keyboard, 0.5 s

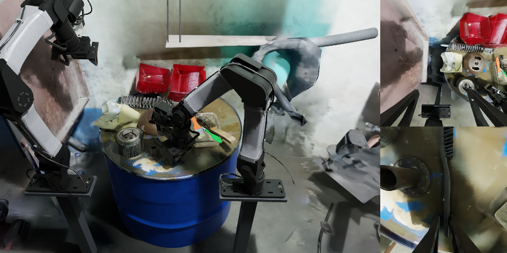R -48 776 757, -12 98 17, 75 -2 66, 21. L -361 471 899, 1 89 46, 100 0 -2, 92. Camera 790, 0 64 77, 100 0 0

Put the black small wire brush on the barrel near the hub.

R> d1 f1 s1
